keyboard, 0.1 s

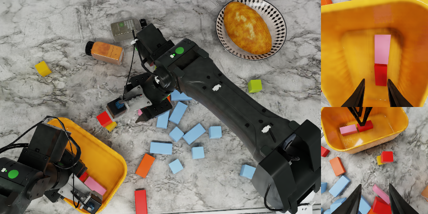R -67 647 157, -55 79 -28, -54 -7 84, 48. L -209 693 9, 15 99 5, -61 13 -78, 41. Camera 749, 0 97 25, 100 0 0

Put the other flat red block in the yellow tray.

R> x1 L> d5 r8 s2 e1 j1
